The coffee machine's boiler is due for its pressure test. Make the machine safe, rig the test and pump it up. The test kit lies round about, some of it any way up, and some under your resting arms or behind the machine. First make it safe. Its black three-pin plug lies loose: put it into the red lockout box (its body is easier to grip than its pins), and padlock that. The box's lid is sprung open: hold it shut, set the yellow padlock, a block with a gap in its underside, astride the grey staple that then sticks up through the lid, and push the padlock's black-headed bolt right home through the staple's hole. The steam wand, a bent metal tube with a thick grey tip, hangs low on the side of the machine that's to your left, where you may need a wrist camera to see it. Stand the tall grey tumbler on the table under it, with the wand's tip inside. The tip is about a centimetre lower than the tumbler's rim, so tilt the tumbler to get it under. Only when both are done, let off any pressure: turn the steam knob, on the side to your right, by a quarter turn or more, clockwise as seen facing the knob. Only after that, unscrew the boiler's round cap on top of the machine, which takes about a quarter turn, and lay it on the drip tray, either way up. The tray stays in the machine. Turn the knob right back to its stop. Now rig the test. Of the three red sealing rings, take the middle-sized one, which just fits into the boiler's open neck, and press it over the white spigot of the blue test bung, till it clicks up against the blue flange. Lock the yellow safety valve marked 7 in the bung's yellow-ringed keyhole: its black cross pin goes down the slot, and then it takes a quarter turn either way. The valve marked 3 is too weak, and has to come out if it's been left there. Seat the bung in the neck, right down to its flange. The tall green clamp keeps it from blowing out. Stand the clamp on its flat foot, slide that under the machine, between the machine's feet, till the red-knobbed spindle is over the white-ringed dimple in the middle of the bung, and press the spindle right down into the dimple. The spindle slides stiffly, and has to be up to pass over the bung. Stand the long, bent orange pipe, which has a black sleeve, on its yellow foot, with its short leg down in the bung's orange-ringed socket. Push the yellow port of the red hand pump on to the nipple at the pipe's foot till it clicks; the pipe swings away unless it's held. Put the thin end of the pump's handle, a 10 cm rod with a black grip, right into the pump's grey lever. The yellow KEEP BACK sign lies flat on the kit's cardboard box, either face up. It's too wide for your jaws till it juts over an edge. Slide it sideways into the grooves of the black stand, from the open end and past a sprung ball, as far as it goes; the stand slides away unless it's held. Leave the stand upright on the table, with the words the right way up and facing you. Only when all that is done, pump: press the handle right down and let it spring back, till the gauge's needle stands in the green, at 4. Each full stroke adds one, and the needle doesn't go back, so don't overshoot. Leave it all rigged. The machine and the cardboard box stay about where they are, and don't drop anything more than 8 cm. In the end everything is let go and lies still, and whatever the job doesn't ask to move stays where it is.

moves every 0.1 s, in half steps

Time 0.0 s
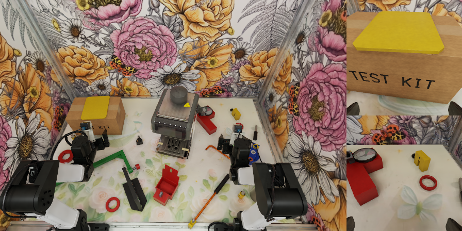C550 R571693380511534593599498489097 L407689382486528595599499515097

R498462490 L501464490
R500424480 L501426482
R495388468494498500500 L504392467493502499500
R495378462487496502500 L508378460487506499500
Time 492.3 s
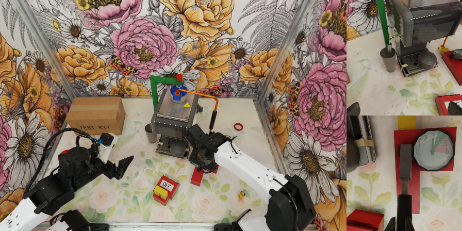C550 R529688341500597525591510460012 L455654337552541575582499443095

R494572466476488479500
R496574466476490479500
R501574470476492479500
R502576472474492478500
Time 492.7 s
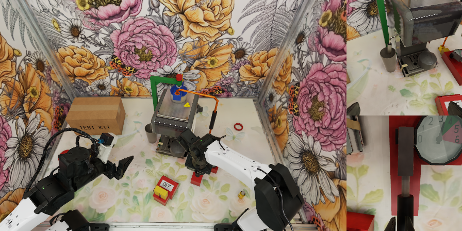C550 R528695338506598517593501463012 L455654337552541575582499443095

R504560476481494482500
R505542480486496486500
R504526484491496492500
R505522486493498493500
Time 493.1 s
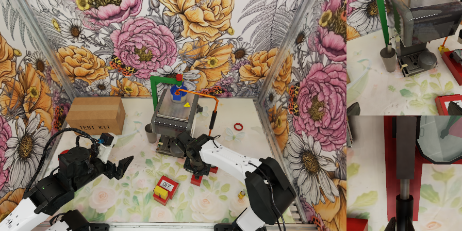C550 R527700337510599511593495464012 L455654337552541575582499443095

R505522486493498493500
R505522486493498493500
R507498490503498500500
R508474494511500508500
R513452504517506514500
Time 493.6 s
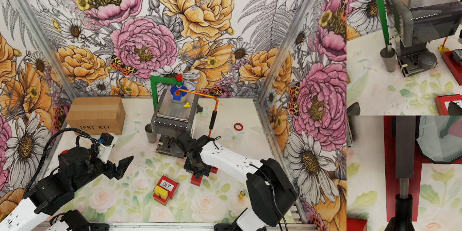C550 R528699337509599514593497465012 L455654337552541575582499443095

R513434515522508518500
R513426529523512519500
R516426535523514519500
R512442531517512514500
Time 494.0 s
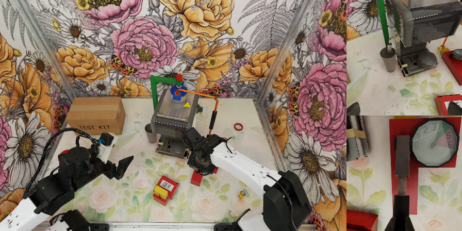C550 R529691340502597523592508461012 L455654337552541575582499443095

R508460521513508510500
R503474511509504505500
R503478508507502504500
R503478508507502504500
R503478508507502504500
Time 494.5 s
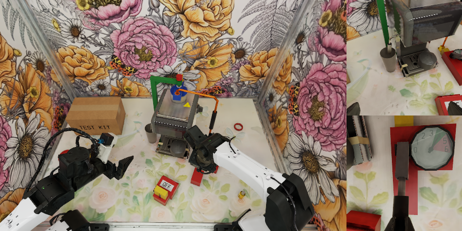C550 R530689340501597524591509459012 L455654337552541575582499443095

R502480510507502504500
R500484508506502503500
R500490506
R500496503
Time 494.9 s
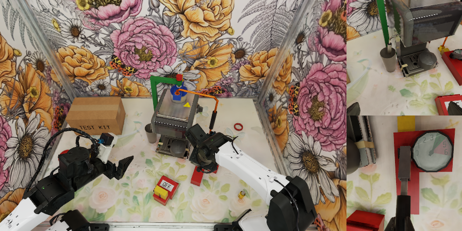C550 R530687341499596527590512459012 L455654337552541575582499443095

hold
hold
R506472497
R513444493501498499500
R532428489508488494540
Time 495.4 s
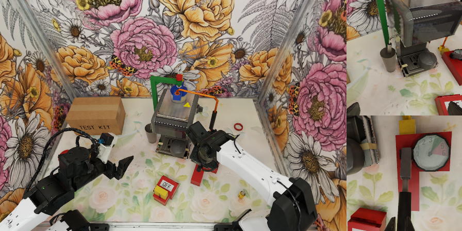C550 R530682342498596528590514459021 L455654337552541575582499443095

R552432483514480488540
R570450479517470480540
R576462481519464474540
R576470484521458473537
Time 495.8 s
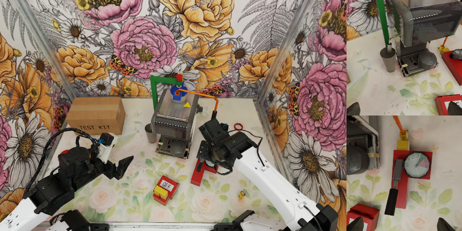C550 R540670340499591541595514472085 L455654337552541575582499443095

R576478484519456471518
R575478486521454470500
R571476490521454470500
R544490495512464476500
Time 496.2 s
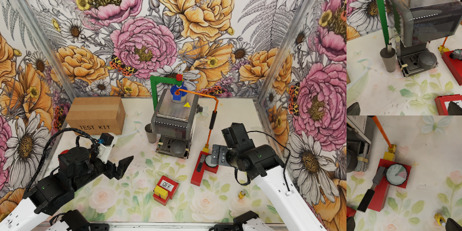C550 R554663337502585553599505488096 L455654337552541575582499443095

R516504501504472484500
R493516504497480492500
R489520506496486496500
R486518506496490499500
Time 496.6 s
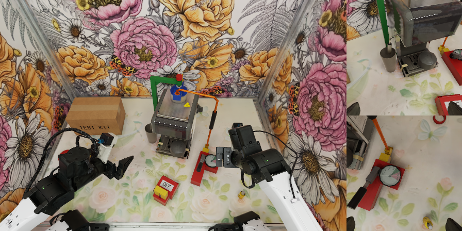C550 R556662337502584554600500496096 L455654337552541575582499443095

R487520507494492500500
R489512506
R492506506
R494500506
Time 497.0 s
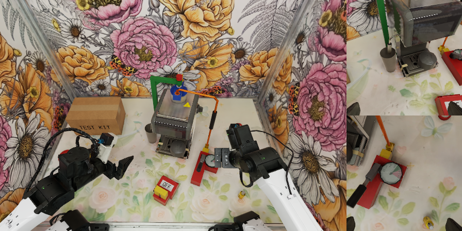C550 R555664337501585552600499499096 L455654337552541575582499443095

R499498504
hold
hold
hold
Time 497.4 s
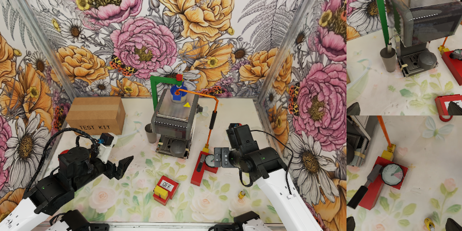C550 R554664338500585553600500499096 L455654337552541575582499443095

hold
hold
hold
hold
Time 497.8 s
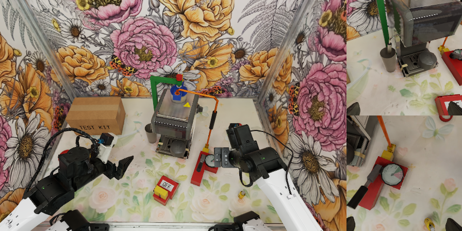C550 R554664338500585553600500499096 L455654337552541575582499443095

hold
hold
hold
hold
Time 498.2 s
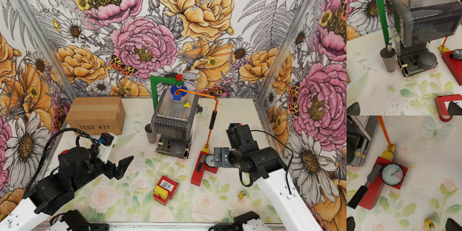C550 R554664338500585553600500499096 L455654337552541575582499443095

hold
hold
hold
hold
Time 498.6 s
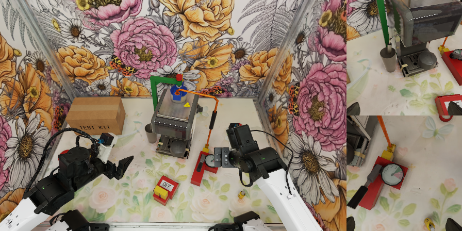C550 R554664338500585553600500499096 L455654337552541575582499443095

done
